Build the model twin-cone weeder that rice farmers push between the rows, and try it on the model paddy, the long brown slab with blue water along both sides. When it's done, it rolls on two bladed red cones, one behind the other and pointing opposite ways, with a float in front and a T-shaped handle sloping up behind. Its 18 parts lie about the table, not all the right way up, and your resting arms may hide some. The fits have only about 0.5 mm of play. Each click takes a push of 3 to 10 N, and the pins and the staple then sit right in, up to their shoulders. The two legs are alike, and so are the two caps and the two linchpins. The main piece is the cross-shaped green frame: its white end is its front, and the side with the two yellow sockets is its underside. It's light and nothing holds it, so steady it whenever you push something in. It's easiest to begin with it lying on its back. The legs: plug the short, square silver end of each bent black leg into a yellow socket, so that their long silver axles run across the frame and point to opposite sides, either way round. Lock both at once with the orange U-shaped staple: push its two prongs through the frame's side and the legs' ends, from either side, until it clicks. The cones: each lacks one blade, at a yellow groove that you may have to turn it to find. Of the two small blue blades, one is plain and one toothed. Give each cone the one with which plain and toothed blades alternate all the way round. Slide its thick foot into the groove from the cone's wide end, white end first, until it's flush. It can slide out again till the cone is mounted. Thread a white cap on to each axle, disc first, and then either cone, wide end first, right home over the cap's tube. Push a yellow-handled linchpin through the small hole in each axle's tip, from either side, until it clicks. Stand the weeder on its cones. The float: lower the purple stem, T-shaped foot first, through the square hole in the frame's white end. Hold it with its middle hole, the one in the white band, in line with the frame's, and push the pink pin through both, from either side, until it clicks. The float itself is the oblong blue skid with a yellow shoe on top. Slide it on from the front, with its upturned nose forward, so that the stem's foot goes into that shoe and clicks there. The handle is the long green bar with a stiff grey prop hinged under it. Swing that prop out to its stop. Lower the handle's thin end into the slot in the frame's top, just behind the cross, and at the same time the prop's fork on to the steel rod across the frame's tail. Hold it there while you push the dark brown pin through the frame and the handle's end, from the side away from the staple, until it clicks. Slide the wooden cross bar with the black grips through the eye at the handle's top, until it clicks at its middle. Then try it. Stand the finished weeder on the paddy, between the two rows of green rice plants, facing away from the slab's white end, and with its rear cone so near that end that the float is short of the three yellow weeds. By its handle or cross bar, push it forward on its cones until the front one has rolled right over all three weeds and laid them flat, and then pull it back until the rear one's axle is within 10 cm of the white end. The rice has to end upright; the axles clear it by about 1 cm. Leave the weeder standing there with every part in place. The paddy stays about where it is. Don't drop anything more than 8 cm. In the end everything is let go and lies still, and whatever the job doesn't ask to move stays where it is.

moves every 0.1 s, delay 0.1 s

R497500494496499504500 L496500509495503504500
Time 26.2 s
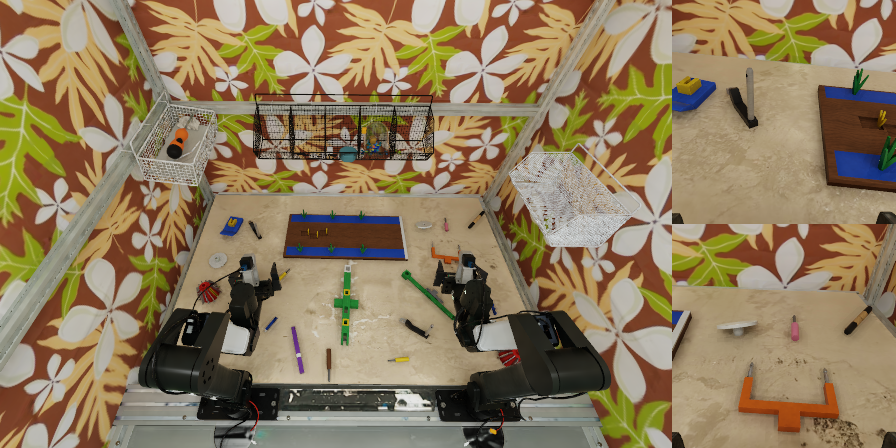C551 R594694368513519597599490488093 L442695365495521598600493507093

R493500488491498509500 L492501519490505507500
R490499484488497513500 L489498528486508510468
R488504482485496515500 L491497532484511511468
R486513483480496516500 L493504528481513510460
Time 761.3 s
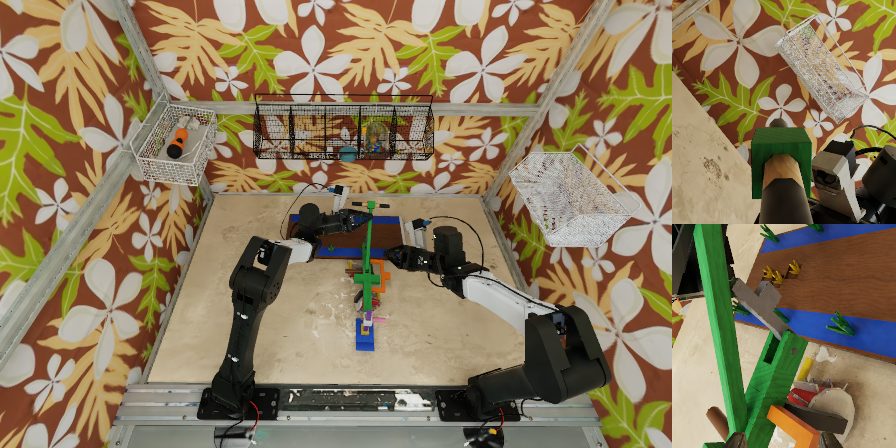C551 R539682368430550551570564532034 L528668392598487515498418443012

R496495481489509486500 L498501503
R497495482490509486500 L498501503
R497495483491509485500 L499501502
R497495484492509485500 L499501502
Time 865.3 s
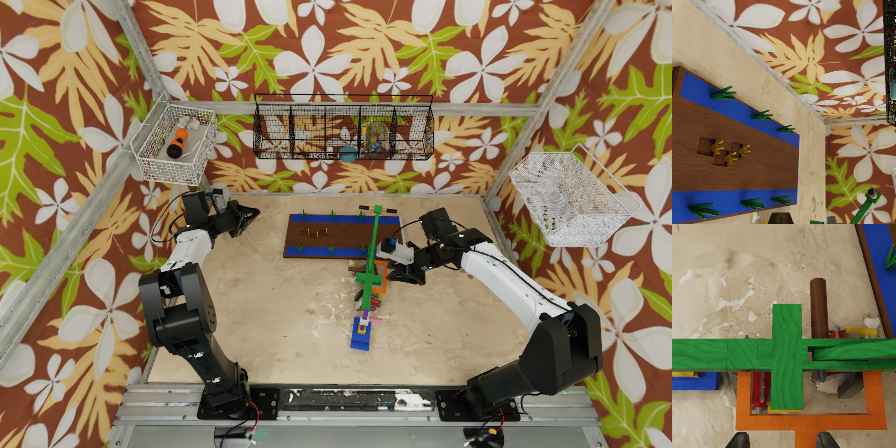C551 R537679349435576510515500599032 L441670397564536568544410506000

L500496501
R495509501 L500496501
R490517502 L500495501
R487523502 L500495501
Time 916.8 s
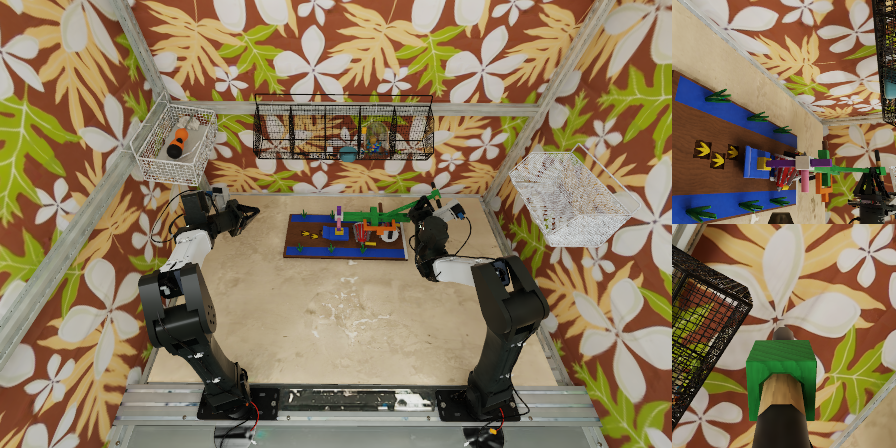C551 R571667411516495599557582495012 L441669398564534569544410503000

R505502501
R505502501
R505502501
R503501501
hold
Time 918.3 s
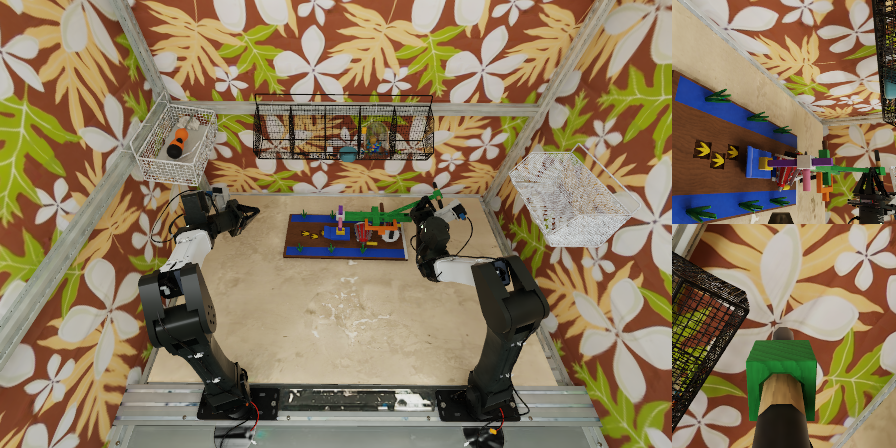C551 R572667411517494598556582495012 L441669398564534569544410503000

hold
hold
R500500500499500499530 L495498493500500500540
R500500500499500499530 L491496487500500500540
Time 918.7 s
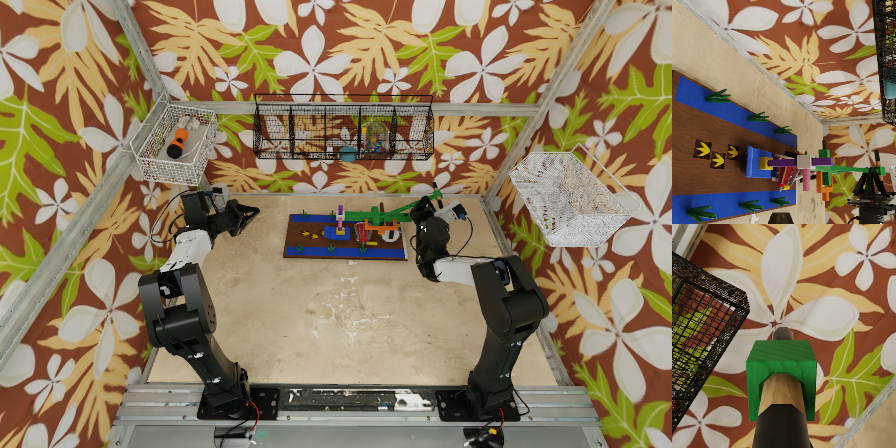C551 R573667411517494598556583495018 L441669398564534569544410503014

R499501500499500499522 L487495480500501500540
R498500500 L487493474500501500531
R497500500 L489492472500502500524
R496501500 L490493471500503500509
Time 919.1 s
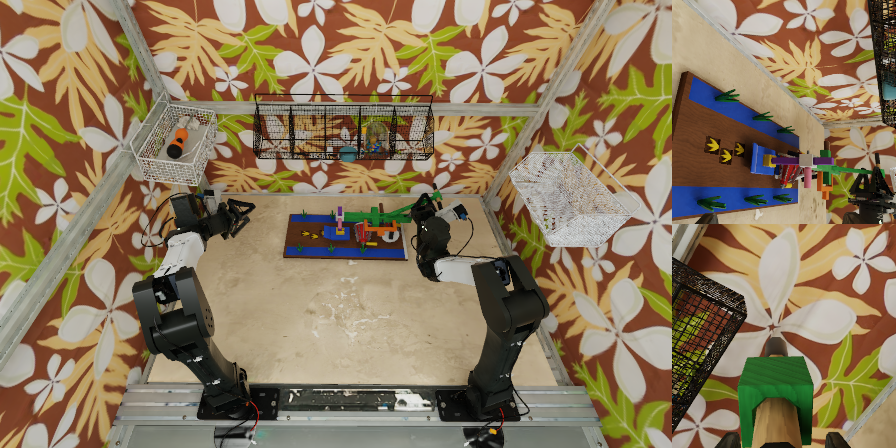C551 R573667411518494598556583495040 L435667393563534570545411504069

R494501488 L491495472499503499500
R493502477 L491496471499503499500
R491502466 L492497471499503499500
R489491461 L492496470499503499500
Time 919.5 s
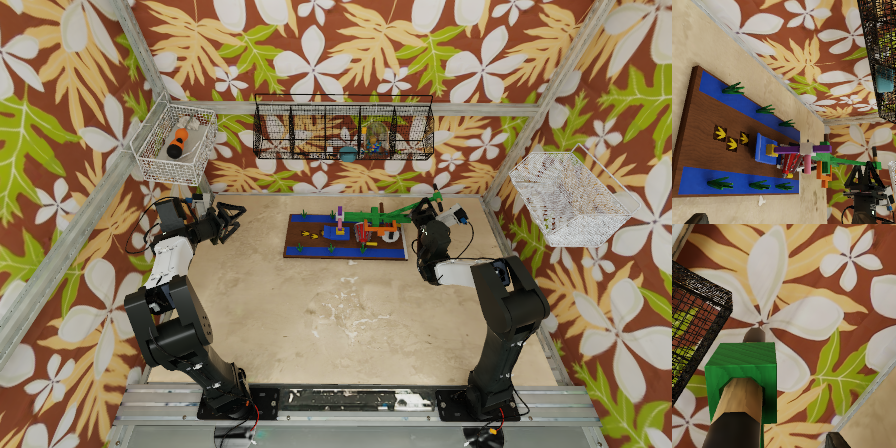C551 R575670407519496598557582493040 L430665386562534570545411504069

R487489459502498500530 L497497477499503498500
R488487458502498500530 L503499484499503498500
R491480457503498501516 L507500490499504498500
R493475458503498501500 L507500493499503498500
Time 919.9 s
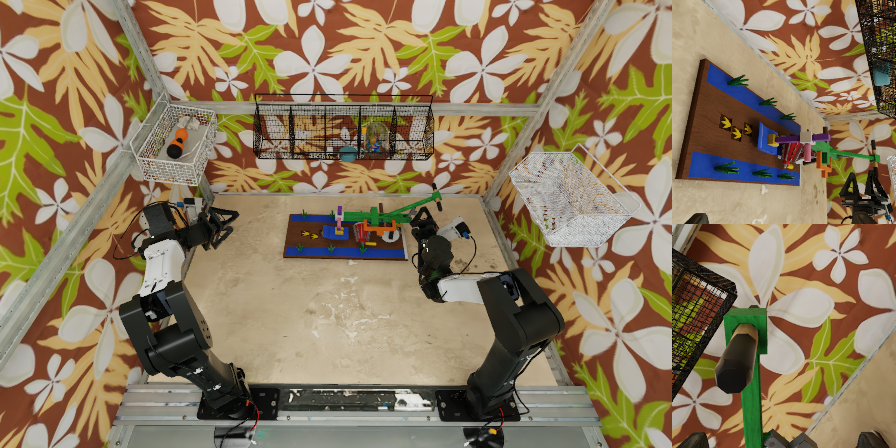C551 R572671394518497598557582492070 L427664382563535570545411504069

R494475463503498501500 L506500494500503498500
R494484475 L505499495
R494493480 L505499495
R493499482497498498500 L505499495
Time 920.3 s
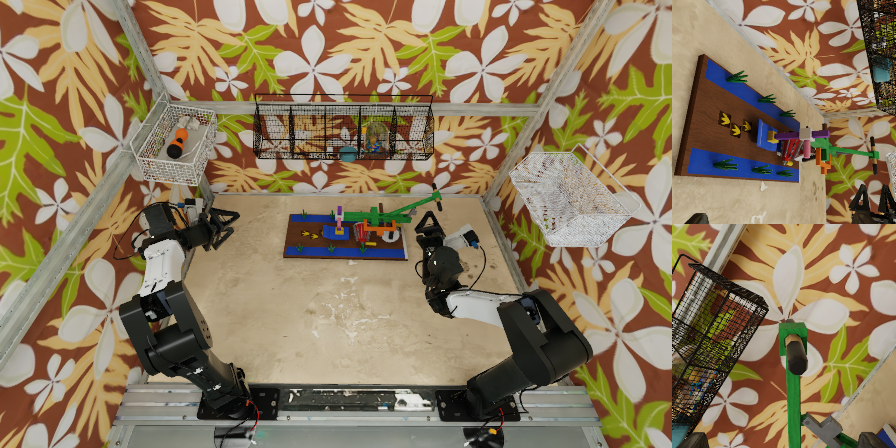C551 R573663385518492598554584497070 L428664382563535569545411504069

R493498481497498498500 L504499495
R493495482498498499500 L504499495
R494496485498498499500 L504499495
R494499486497498498500 L504500495
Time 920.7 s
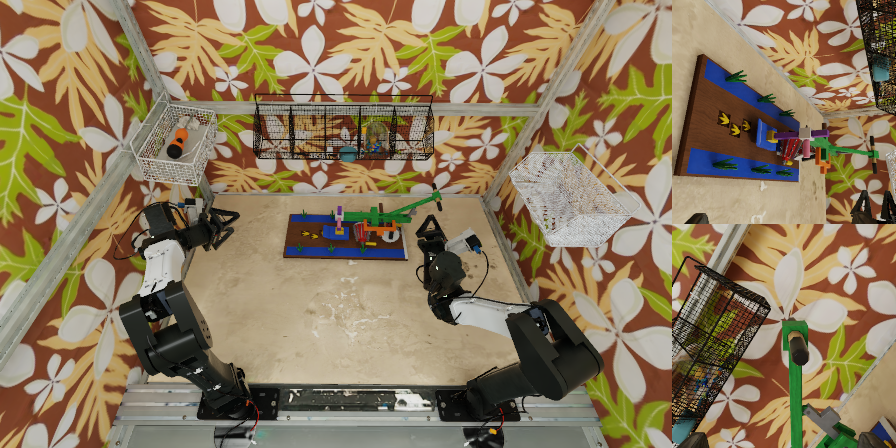C551 R572662381518492598554584497070 L428664382563534569545411503069

R494500487497497498500 L504500495
R493499487497497498500 L504500496
R493499487497497499500 L503500496
R493500490497497499500 L503500496
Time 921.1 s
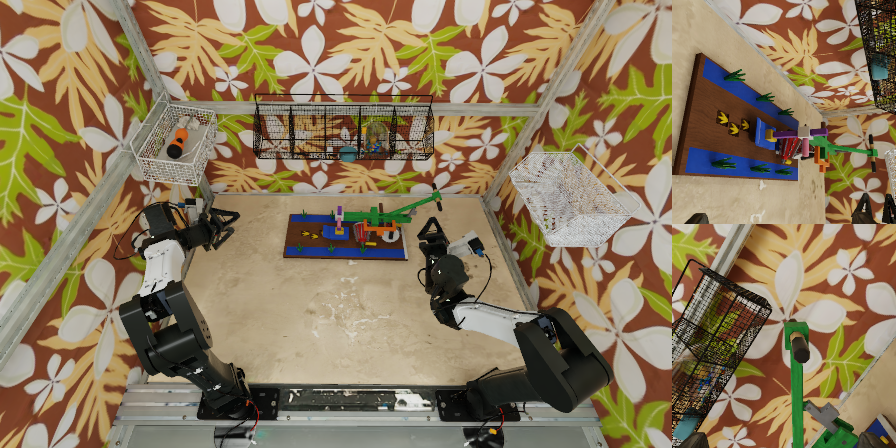C551 R573661378518492598554584497070 L428664381564534569545411503069

R493502493497497498500 L503500496
R494503495497498498500 L503500496
R493503495497497498500 L503500496
R493503495498497498500 L503500496
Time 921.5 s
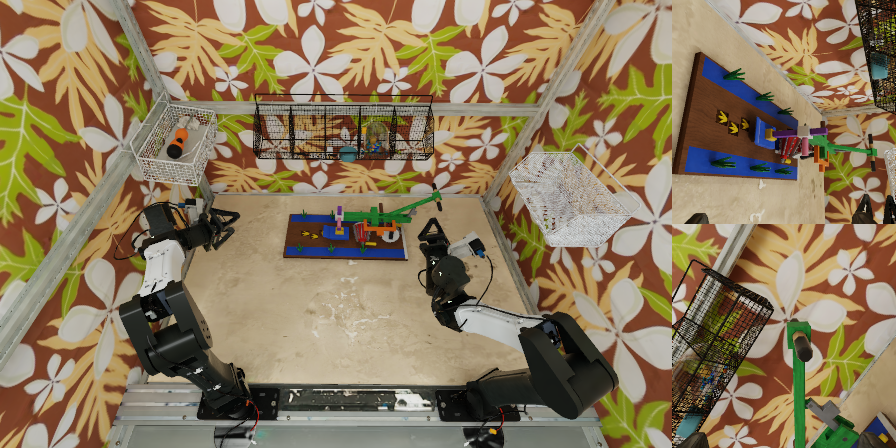C551 R573660377518493598554584496070 L428664381564534569544410503069

R493502495498497499500 L502499497
R493501495498497499500
R493500496498497499500
R493500496498497499500
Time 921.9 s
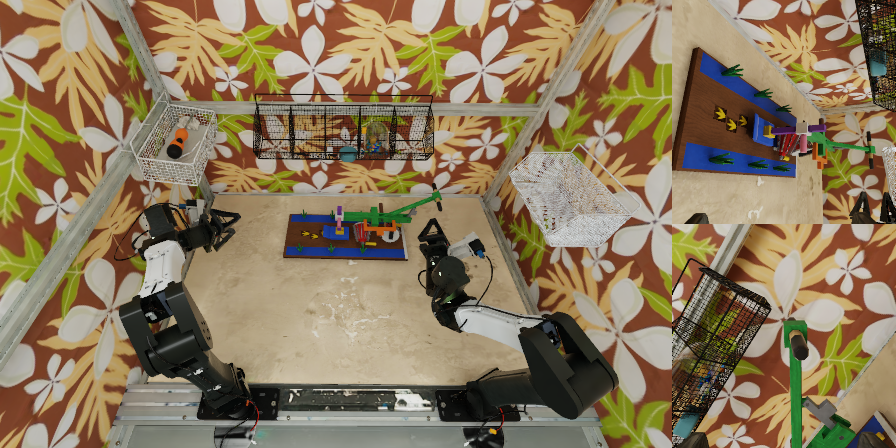C551 R573661377518493598554584496070 L429664380565534568544410503069

R492500496498497499500
R493499496499497499500
R493499496499497499500
R492499496499497499500
R493499496499497499500
R493499496499497499500
R493499496499497499500
R493499496499497499500
R492499496499497499500
R494500496
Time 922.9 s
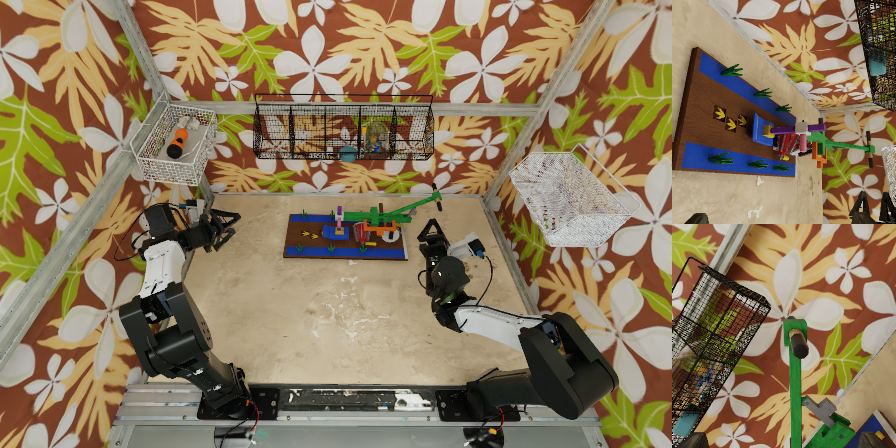C551 R572661377518493598554584496070 L429664380565534568544410503069

R496500497
R498502498
R497502498
R498501498
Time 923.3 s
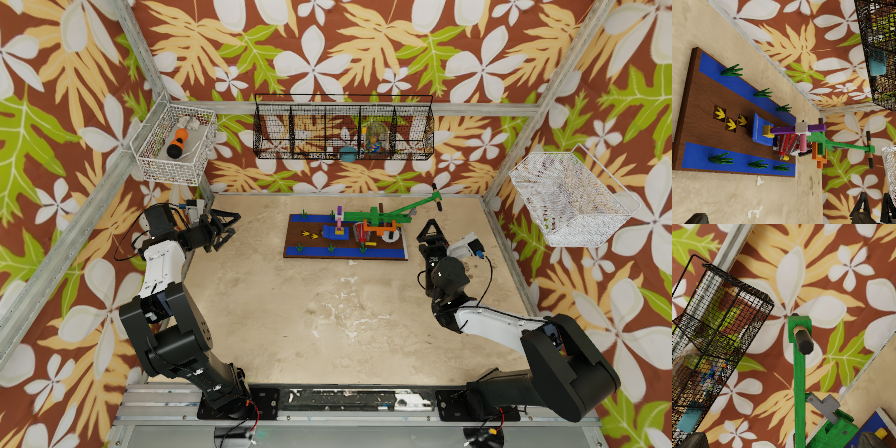C551 R572661377517493598555584496070 L429664380565534568544410503069

R498501498
R498501498
R498501498
R498502498
R498501499
R498501500
R498501500
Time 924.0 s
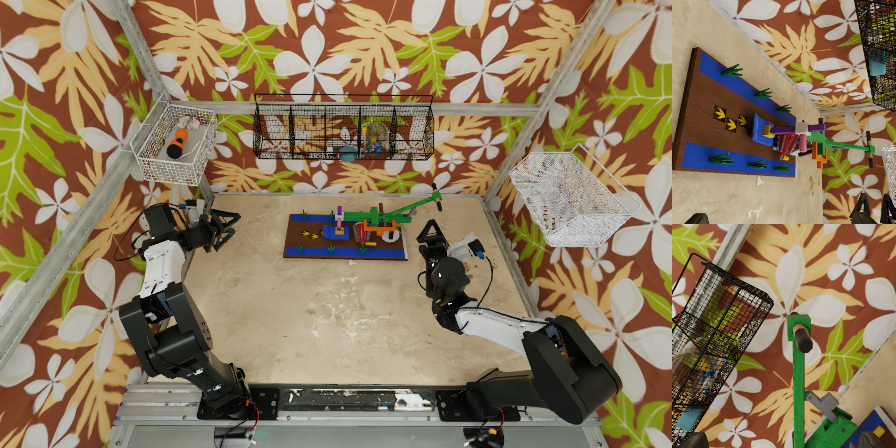C551 R572661376517494598555584496070 L429664380565534568544410503069

R498500500
R498500500
R498500500
hold
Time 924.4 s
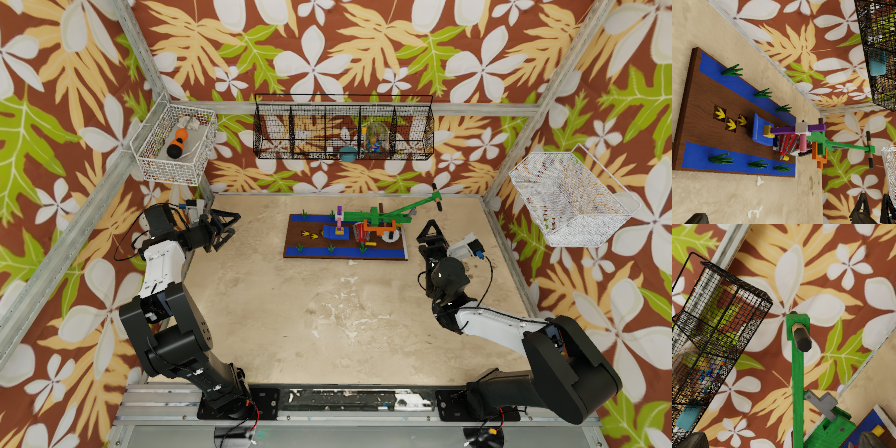C551 R572661376517494598555583496070 L429664380565534568544410503069

hold
hold
hold
hold
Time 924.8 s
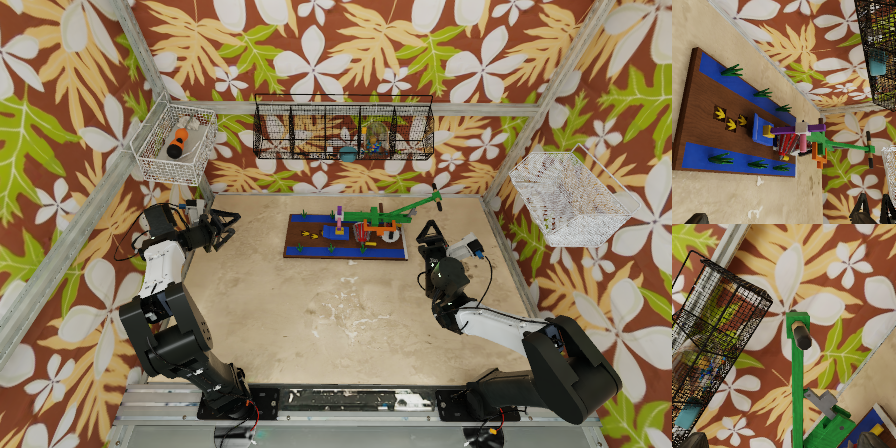C551 R571661376516494598555583496070 L429664380565534568544410503069

hold
hold
hold
hold
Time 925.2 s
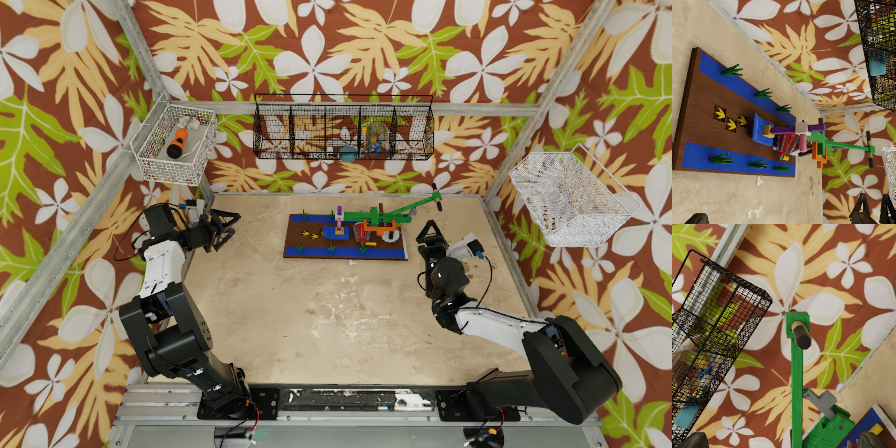C551 R571661376516494598555583495070 L429664380565534568544410503069

done
